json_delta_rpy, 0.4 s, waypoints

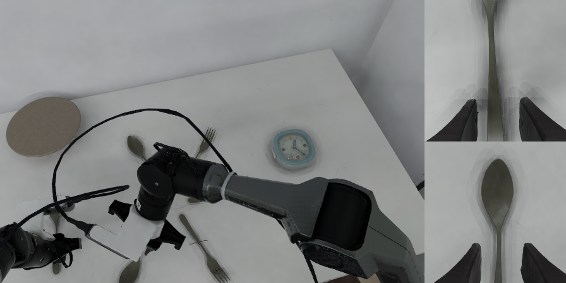R 239 126 78, -16 34 -93, 63 76 17, 27. L 283 308 23, 24 0 -97, -5 -100 -1, 27. Camera 13 44 770, 51 -13 -85, -25 -97 0

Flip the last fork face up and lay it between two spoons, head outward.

{"right": {"position": {"x": -0.1, "y": -0.1, "z": -0.1}}, "left": {"position": {"x": 0.4, "y": 1.2, "z": -10.9}, "rotation": {"roll": -0.3, "pitch": -0.4, "yaw": 0.6}, "grip": 0.27}}
